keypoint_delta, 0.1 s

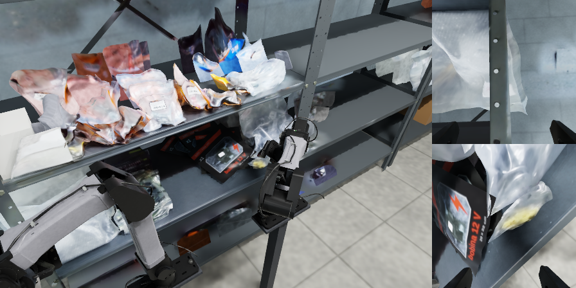R 194 757 888, -40 72 56, 79 58 -18, 65. L -442 638 394, -47 56 68, -84 -4 -55, 92. Camera 856, 0 61 79, 100 0 0

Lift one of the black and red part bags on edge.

R469515509509487515476499490
